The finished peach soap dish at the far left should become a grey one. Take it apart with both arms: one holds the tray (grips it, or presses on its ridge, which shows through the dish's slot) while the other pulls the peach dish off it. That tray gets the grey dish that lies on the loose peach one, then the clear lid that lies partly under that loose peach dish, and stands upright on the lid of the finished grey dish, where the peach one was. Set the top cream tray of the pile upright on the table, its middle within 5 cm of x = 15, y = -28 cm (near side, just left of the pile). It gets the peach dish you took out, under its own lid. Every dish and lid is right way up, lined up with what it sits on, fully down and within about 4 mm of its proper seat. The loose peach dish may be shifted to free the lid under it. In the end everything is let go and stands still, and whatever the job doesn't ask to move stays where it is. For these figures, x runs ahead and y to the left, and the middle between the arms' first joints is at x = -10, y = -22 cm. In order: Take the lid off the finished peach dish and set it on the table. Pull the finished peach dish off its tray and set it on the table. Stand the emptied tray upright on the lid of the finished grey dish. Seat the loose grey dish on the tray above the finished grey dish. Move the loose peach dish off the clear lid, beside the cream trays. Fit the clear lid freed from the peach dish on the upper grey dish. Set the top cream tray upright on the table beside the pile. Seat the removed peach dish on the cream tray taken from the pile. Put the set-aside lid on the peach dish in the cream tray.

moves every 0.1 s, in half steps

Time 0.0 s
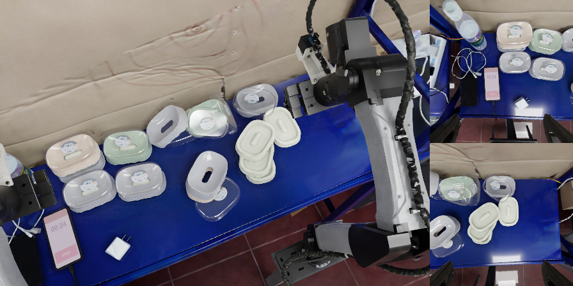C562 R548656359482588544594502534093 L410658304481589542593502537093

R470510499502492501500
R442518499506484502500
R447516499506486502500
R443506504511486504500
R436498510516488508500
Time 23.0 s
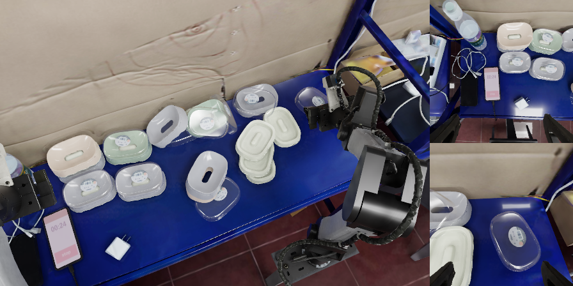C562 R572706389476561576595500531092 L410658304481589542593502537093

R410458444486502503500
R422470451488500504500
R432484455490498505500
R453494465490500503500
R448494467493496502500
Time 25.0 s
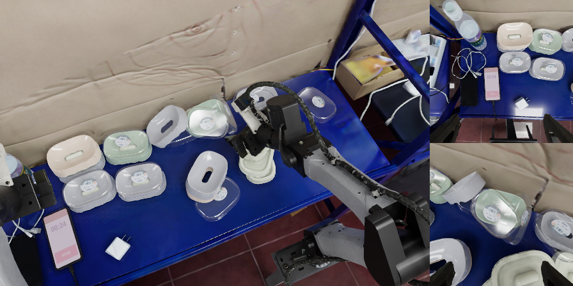C562 R515698364443564552569503572092 L410658304481589542593502537093

R446484486502490501500
R437478486504488501500
R417474481506482502500
R438474489506488502500
R441472492507490503500
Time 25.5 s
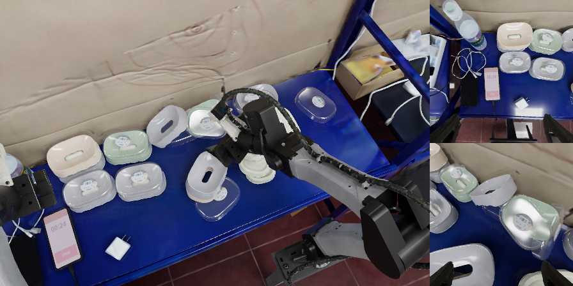C562 R501699357436565541557505582092 L410658304481589542593502537093

R433472491507488503500
R416470485507482505500
R435472490507488505500
R435472490507488505500
R430472488507486505500
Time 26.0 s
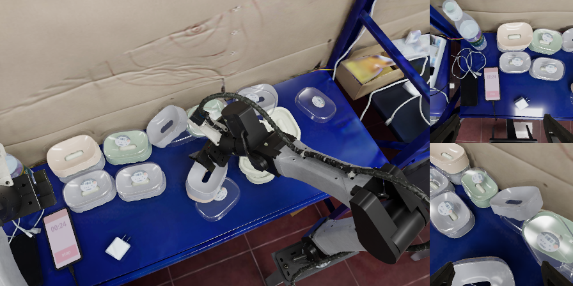C562 R488698352432565532546504589092 L410658304481589542593502537093

R412472483505482504500
R432472489505486504500
R430474492507486505500
R424478492506484507500
R408482488504480506500
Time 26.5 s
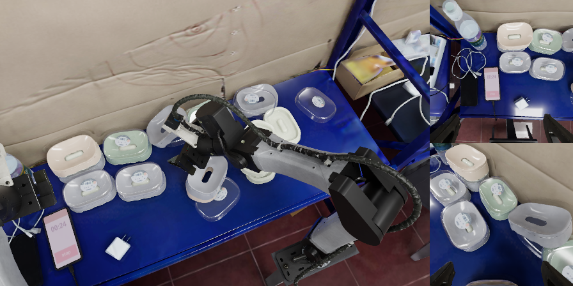C562 R475698349428566524535505593092 L410658304481589542593502537093

R426482491504484506500
R426480497506484507500
R420482501506482507500
R402486503506480507500
R423488498504482506500
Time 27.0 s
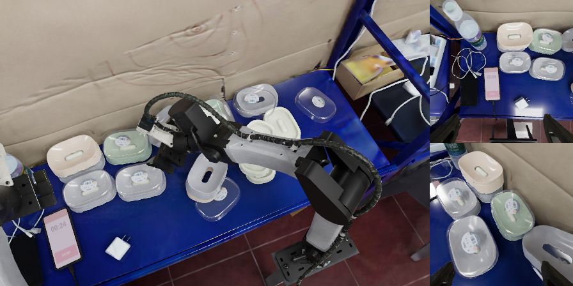C562 R460700349426565516525505597092 L410658304481589542593502537093

R425492499505484504500
R422494502503482503500
R407498507503480503500
R432502498502484501500
R438508495499484497500
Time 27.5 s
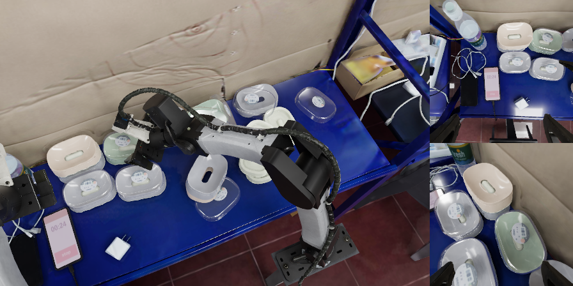C562 R446702351423564509515504599092 L410658304481589542593502537093

R433508496499484497500
R418508501501482498500
R440510494499486497500
R450510490499486497500
R456504492499488497500
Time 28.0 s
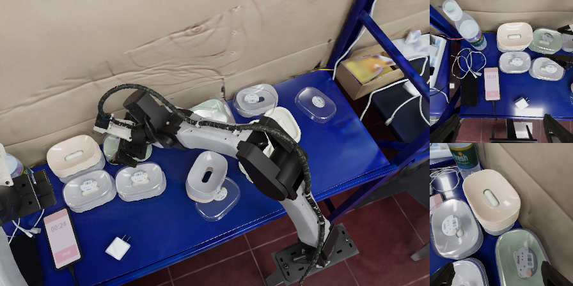C562 R435705353423564503508504600092 L410658304481589542593502537093

R453498495500490500500
R458500492501490498500
R468502490501490498500
R472502489501492498500
R476502491501494498500
